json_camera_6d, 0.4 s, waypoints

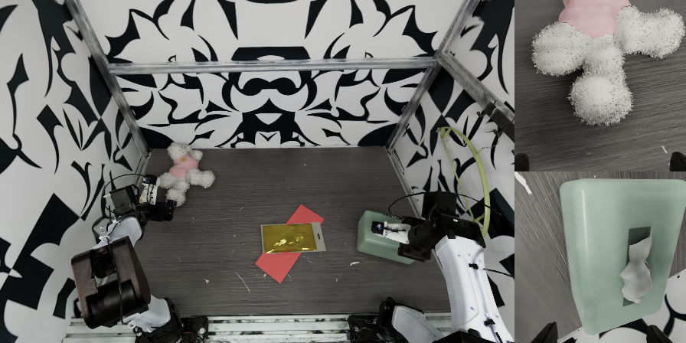R 434 202 761, 11 33 94, 26 -92 29, 61. L -336 109 907, 13 -17 98, 99 11 -11, 91. Camera 883, -1 -63 -77
{"right": {"position": [0.434, 0.202, 0.761], "rotation": [-0.959, -0.212, 0.186, 0.260, -0.921, 0.291], "gripper": 0.061}, "left": {"position": [-0.336, 0.109, 0.907], "rotation": [0.090, -0.978, -0.186, 0.987, 0.112, -0.112], "gripper": 0.091}}

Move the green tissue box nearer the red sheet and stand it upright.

{"right": {"position": [0.433, 0.203, 0.758], "rotation": [-0.960, -0.213, 0.180, 0.260, -0.920, 0.295], "gripper": 0.060}, "left": {"position": [-0.337, 0.108, 0.907], "rotation": [0.094, -0.979, -0.179, 0.987, 0.115, -0.111], "gripper": 0.091}}
